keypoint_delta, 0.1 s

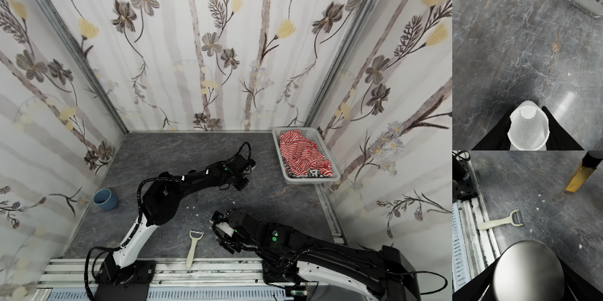R -4 697 176, -60 75 27, 42 0 91, 68. L 88 777 434, 40 86 32, 63 -1 -77, 43. Camera 804, 1 77 63, 100 -1 0

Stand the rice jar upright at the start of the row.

R500500500503500506497500494 L500500500497500503503500497
